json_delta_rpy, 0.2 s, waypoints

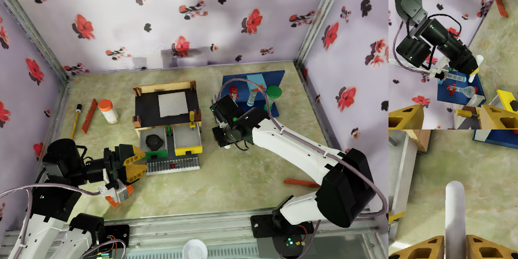R 283 -136 130, 42 11 -90, 26 -97 1, 15. L 143 113 270, 21 -97 -15, -37 6 -93, 43. Camera -117 -19 841, 52 -2 -85, -7 -100 -2

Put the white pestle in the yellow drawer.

{"right": {"position": {"x": 8.9, "y": 71.8, "z": 28.0}, "rotation": {"roll": 0.4, "pitch": -0.3, "yaw": 18.3}, "grip": 0.00}, "left": {"position": {"x": -0.3, "y": 0.1, "z": -0.1}, "rotation": {"roll": 0.2, "pitch": 0.1, "yaw": -0.1}, "grip": 0.48}}
